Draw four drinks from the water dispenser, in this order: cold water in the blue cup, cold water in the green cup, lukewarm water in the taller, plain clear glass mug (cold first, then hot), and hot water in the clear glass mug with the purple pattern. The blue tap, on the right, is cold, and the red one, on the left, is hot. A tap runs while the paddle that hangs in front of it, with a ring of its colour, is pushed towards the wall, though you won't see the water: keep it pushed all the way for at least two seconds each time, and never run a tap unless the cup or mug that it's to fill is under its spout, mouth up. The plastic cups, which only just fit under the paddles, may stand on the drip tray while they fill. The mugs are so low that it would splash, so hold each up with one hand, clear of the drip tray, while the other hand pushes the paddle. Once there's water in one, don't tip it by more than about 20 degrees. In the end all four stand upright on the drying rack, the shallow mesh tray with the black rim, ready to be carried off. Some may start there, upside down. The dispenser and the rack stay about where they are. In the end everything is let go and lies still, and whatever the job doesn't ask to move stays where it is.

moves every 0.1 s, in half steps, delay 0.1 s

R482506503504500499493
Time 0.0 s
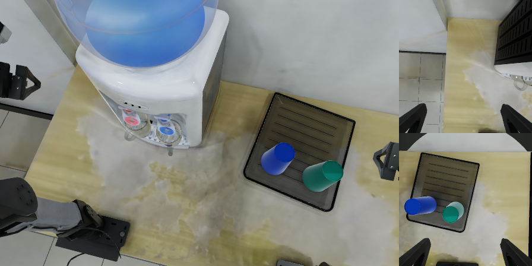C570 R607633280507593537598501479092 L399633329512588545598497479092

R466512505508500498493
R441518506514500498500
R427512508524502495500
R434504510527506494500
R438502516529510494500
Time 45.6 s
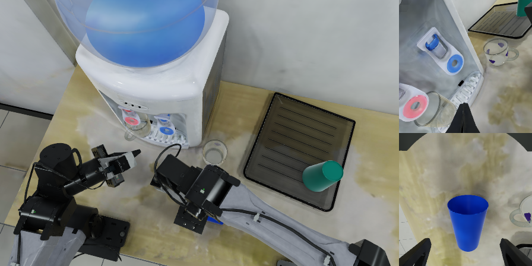C570 R506676270496600500537501593091 L463665299577537552536543417000

R515518500501500487500 L498494509506496498500
R515516500501500489500 L498494509506496498500
R510510499500500492500 L498494509506496498500
R508506500 L498494507506498498500
R506502498 L499496504
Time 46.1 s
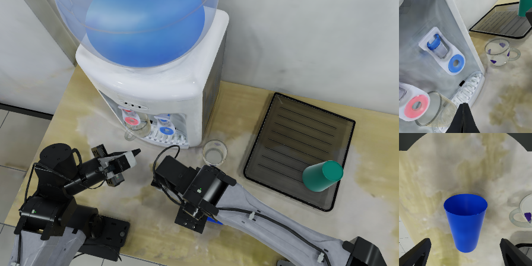C570 R506678271500600501537499593091 L463665300576536554537544418000

R506500498 L499496502
R506500498
R506500498
R506500498
R506500498
R506500498
R506500498
R505500496
R505500496
R505500496
R505500496
R505500496
R504516499
R504532499
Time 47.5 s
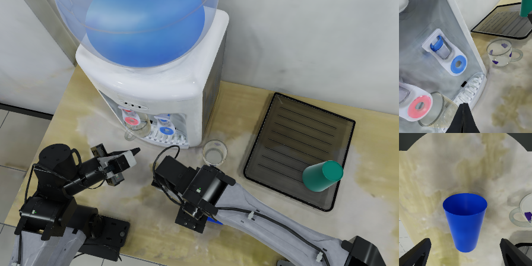C570 R507678271501600501537499593091 L463664300576535554538545419000

R502548499
R493554506
R485552513506500507500
R478546517507500510500
R478530517507500510500
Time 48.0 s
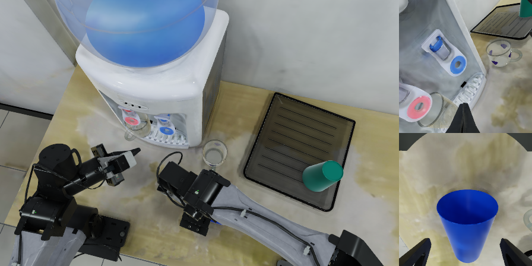C570 R510688269506600498537500593091 L463664300577535554537544419000

R478524517507500510500
R480522516507500509500
R483524513504500507500
R483524513504500507500
R485518513504500507500
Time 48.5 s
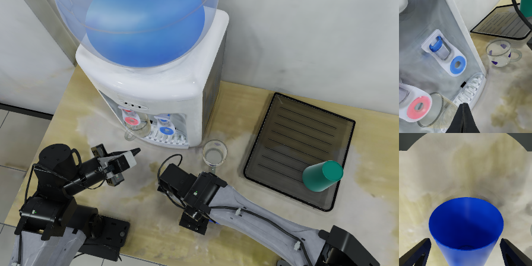C570 R509692269505600499537499593091 L463664300577535554537544419000

R485516513504500507500
R485516513504500507500
R487518512504500507500
R488514510504500507500
R488508510504500507500
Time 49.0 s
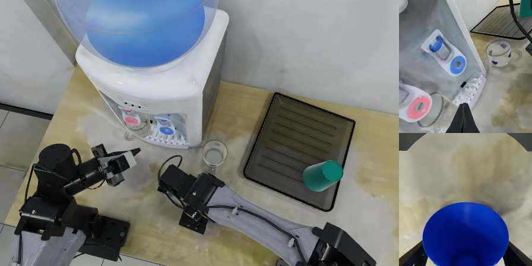C570 R508695270504600499537499593091 L463664300577535554537544419000

R487504512504500507500
R486502510504500507500
R488502510504500505500
R488502510504500505500
R488502510504500505500
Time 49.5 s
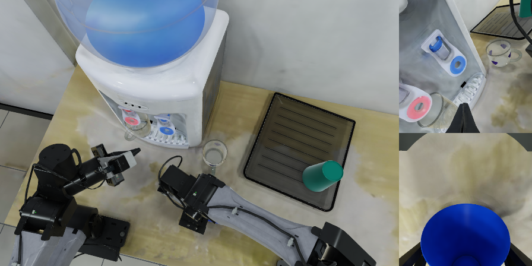C570 R508696270504600499537499593091 L463664300577535554537544419000

R488502510504500505500
R488502510504500505500
R488502510504500505500
R490502509
R491500507
R495500505
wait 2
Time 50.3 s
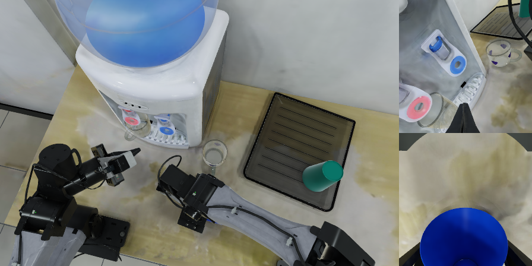C570 R507696271502600501537499593091 L463664300577535554537544419000

hold
hold
R502500501500500500462 L487494499500496500500
R502500499500500500462 L475486499501494498500
R502500499500498500479 L472484497
R502500499500498500479 L478484490497500497500
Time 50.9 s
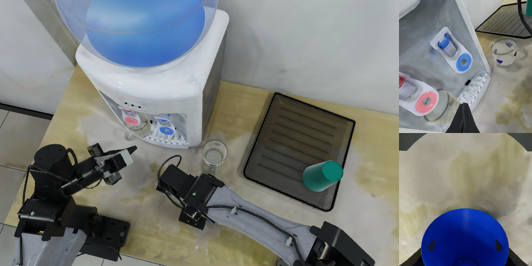C570 R507696271502600501537499593075 L460664302574533558541546421000

R502500499500500500479 L495484483497506497500
L504484484497508497500
R502482499 L508486485498508499500
R502466499 L507486488
R499444502503502503490 L504488491
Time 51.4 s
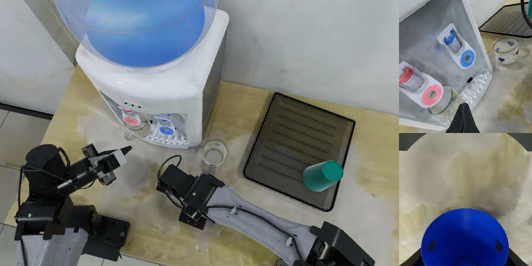C570 R507696271502600501537499593075 L458663301575532558542545421000

R495424505504504505490 L504486493
R493424510512512511490 L504486493
R489430513518520518490 L504486493
R486436516526528524490 L504486493
R479444521531532529490 L504486493
